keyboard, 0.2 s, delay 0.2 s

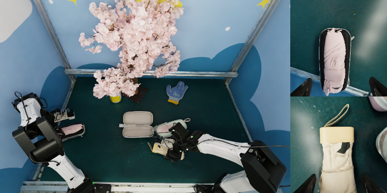R 145 861 307, -37 92 11, 32 1 95, 76. L -417 778 400, 26 96 9, 36 0 -93, 91. Camera 885, 2 79 62, 100 -2 0

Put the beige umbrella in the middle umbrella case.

R> x1
